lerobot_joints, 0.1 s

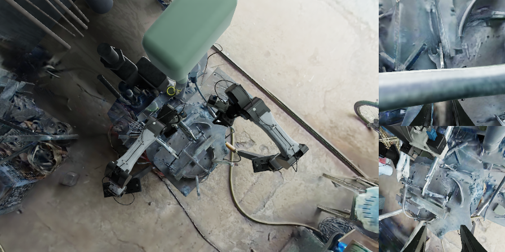R joints 32 106 109 -77 -35 -13, 279 -130 1055, -11 61 -78, 74 -47 -47, 45. L joints -46 120 104 -66 11 17, 281 87 914, -4 -24 -97, -89 -43 14, 26. Camera 212 0 2073, 5 0 -100, -16 -99 -1
{"right_j1.pos": 32.1, "right_j2.pos": 105.6, "right_j3.pos": 109.1, "right_j4.pos": -76.6, "right_j5.pos": -35.2, "right_j6.pos": -12.8, "right_grip.pos": 49, "left_j1.pos": -45.9, "left_j2.pos": 119.8, "left_j3.pos": 104.4, "left_j4.pos": -66.5, "left_j5.pos": 11.1, "left_j6.pos": 17.0, "left_grip.pos": 28}

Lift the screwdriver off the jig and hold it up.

{"right_j1.pos": 32.1, "right_j2.pos": 105.6, "right_j3.pos": 109.1, "right_j4.pos": -76.6, "right_j5.pos": -35.2, "right_j6.pos": -12.8, "right_grip.pos": 50, "left_j1.pos": -46.9, "left_j2.pos": 119.1, "left_j3.pos": 103.9, "left_j4.pos": -68.2, "left_j5.pos": 7.1, "left_j6.pos": 14.5, "left_grip.pos": 0}
